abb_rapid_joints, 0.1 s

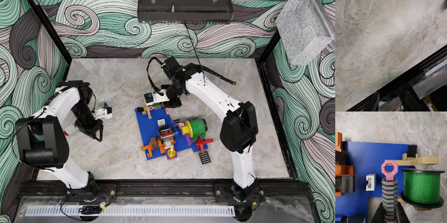R joints 35 122 111 -66 -22 -71, 342 16 149, -2 43 -90, 95 30 12, 16. L joints 5 99 70 -86 9 37, 207 290 110, -39 -18 -90, -45 -82 36, 36. Camera -90 0 890, 48 -1 -88, 0 -100 1
T_ROB_R: MoveAbsJ [35.5,121.8,111.1,-65.8,-21.7,-70.9], vmax, fine, tool0;
T_ROB_R: g_MoveTo 16.3;
T_ROB_L: MoveAbsJ [4.6,98.7,70.3,-85.9,9.3,36.8], vmax, fine, tool0;
T_ROB_L: g_MoveTo 35.9;

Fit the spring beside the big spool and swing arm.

T_ROB_R: MoveAbsJ [35.1,124.4,113.1,-67.7,-19.0,-69.8], vmax, fine, tool0;
T_ROB_R: g_MoveTo 0.6;
T_ROB_L: MoveAbsJ [7.4,101.5,72.1,-82.7,1.3,43.6], vmax, fine, tool0;
T_ROB_L: g_MoveTo 37.0;
